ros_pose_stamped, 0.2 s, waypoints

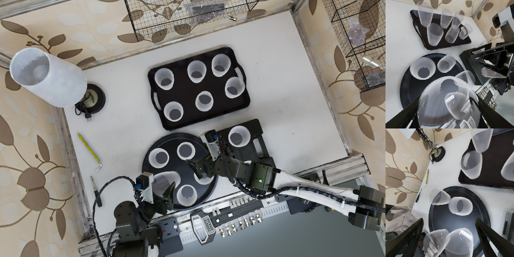R 249 46 175, 49 61 -62, 30 -79 -53, 94. L 190 189 196, 53 -58 -61, -42 -81 41, 74. Camera 254 64 974, 11 -3 -99, -29 -96 0
right_pose: {position: {x: 0.2487, y: 0.0456, z: 0.1754}, orientation: {x: -0.898, y: -0.065, z: -0.298, w: 0.317}}
right_gripper: {position: 0.0937}
left_pose: {position: {x: 0.1901, y: 0.1892, z: 0.1963}, orientation: {x: 0.889, y: -0.132, z: 0.339, w: 0.279}}
left_gripper: {position: 0.0743}

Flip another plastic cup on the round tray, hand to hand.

right_pose: {position: {x: 0.2402, y: 0.0365, z: 0.2165}, orientation: {x: -0.831, y: 0.052, z: -0.268, w: 0.484}}
right_gripper: {position: 0.0944}
left_pose: {position: {x: 0.2119, y: 0.1565, z: 0.2349}, orientation: {x: 0.840, y: -0.003, z: 0.310, w: 0.445}}
left_gripper: {position: 0.0329}
